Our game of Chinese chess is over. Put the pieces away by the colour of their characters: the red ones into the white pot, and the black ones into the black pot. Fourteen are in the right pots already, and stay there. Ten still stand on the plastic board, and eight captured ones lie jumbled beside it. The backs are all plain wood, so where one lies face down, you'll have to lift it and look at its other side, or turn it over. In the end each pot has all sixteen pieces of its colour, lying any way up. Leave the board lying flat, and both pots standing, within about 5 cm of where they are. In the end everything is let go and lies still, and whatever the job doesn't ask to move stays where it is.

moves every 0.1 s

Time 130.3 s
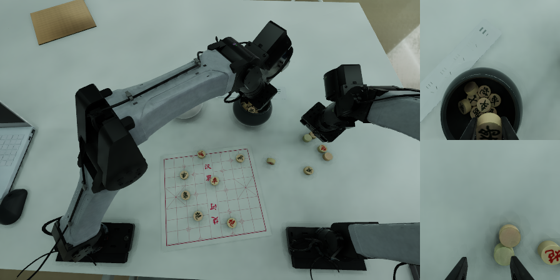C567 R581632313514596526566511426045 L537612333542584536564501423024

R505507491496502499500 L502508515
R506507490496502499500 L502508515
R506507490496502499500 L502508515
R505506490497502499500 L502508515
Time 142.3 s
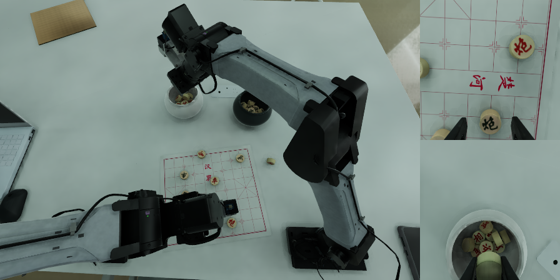C567 R475612344462584538573502568025 L493633249532595507519501402046

R489509509 L497502498
R490508509 L496502498
R489508510 L496502498
R490508510 L497502498
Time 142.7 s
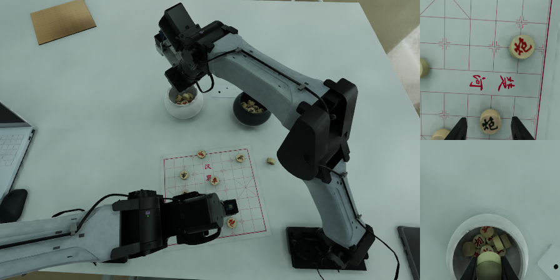C567 R473612345462584538573502568025 L493633249531595507519501402046

R492509508 L497502498
R493509507 L497501499
R494509506 L498500499
R493509506
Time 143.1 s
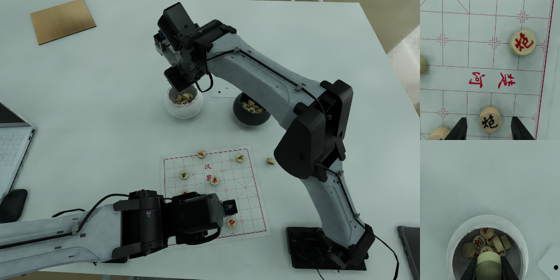C567 R473612345462584538573502568025 L492633249530595507519501402046

R493509507
R493508507
R494508506
R496503505
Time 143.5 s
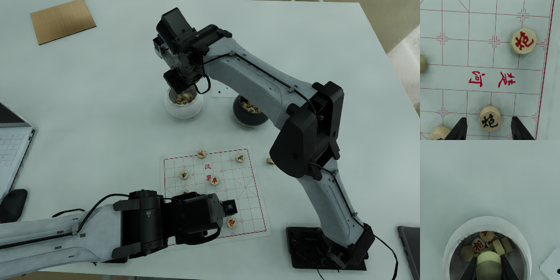C567 R472615346464585538573501568025 L492633249529595507519501402046

R497498504
R498496503
R499497502
R500498501
